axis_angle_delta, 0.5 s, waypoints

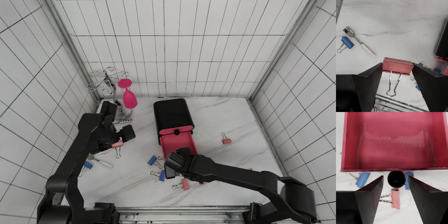R 210 -14 95, 44 8 -89, 17 -99 -1, 44. L 279 293 186, 19 3 -98, 41 -91 6, 48. Camera -41 58 802, 64 0 -77, 0 -100 0

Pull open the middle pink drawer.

right position: -1.0 -0.1 2.1; rotation: -0.50 0.26 0.83 0.3; gripper: 6.8
left position: 0.0 0.0 0.0; rotation: 0.35 -0.72 -0.60 0.1; gripper: 3.6
